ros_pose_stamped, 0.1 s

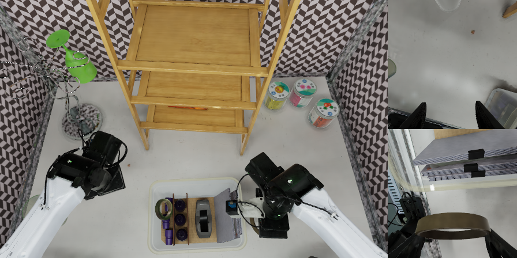R 151 -192 154, -11 3 -99, 99 -7 -11, 78. L 255 243 161, 19 10 -98, 32 -95 -4, 60. Camera 15 -3 941, 47 0 -88, -2 -100 -1
right_pose: {position: {x: 0.1514, y: -0.1916, z: 0.1541}, orientation: {x: -0.730, y: -0.681, z: 0.030, w: 0.047}}
right_gripper: {position: 0.0782}
left_pose: {position: {x: 0.2545, y: 0.2427, z: 0.1612}, orientation: {x: -0.981, y: -0.157, z: -0.103, w: 0.036}}
left_gripper: {position: 0.0600}

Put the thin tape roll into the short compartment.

right_pose: {position: {x: 0.1451, y: -0.1560, z: 0.1752}, orientation: {x: -0.747, y: -0.657, z: 0.016, w: 0.101}}
right_gripper: {position: 0.0751}
left_pose: {position: {x: 0.2546, y: 0.2427, z: 0.1613}, orientation: {x: -0.981, y: -0.157, z: -0.103, w: 0.037}}
